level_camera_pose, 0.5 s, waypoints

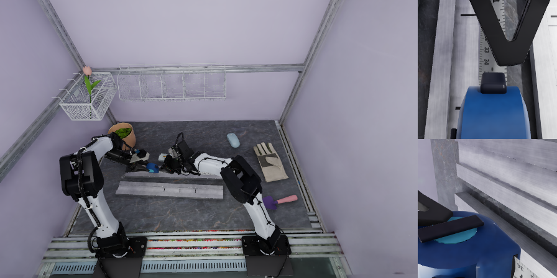R -236 773 440, -84 53 1, 53 84 -1, 0. L -307 776 453, 76 65 -2, -4 1 -100, 28. Camera 877, 0 77 63, 100 0 0
R441693360416553501553584499000 L423694363576565498496501400028

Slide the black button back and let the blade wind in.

R439692362415553503553585498000 L423694363575566498497501400000
